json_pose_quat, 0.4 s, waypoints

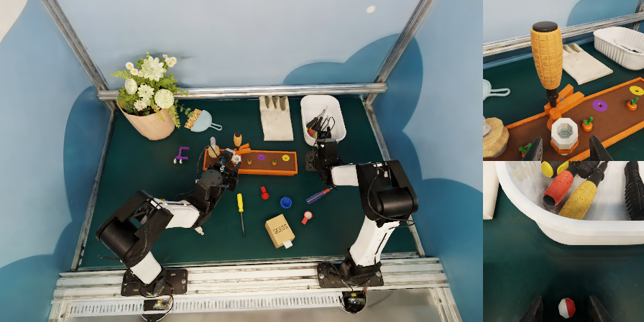R 441 -274 16, 69 -5 -73, -7 -100 0, 41. L 363 54 130, 86 -44 -25, -46 -89 -3, 38. Camera -88 44 935, 49 -2 -87, -3 -100 1
{"right": {"position": [0.441, -0.274, 0.016], "rotation": [0.014, 0.928, -0.033, 0.370], "gripper": 0.041}, "left": {"position": [0.363, 0.054, 0.130], "rotation": [0.133, 0.766, -0.198, 0.596], "gripper": 0.038}}

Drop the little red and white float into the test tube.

{"right": {"position": [0.440, -0.274, 0.016], "gripper": 0.000}, "left": {"rotation": [0.133, 0.767, -0.199, 0.596], "gripper": 0.037}}
